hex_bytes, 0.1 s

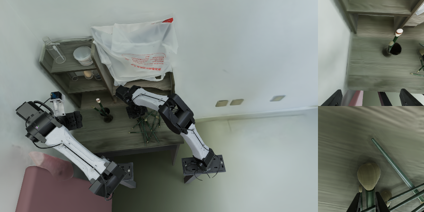R -135 933 432, -2 100 5, 93 0 36, 21. L -381 691 308, -9 83 56, 99 0 17, 77. Camera 965, -2 88 47, 100 2 0

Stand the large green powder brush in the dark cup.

8077F87FC800800800C328008008008008008002BD
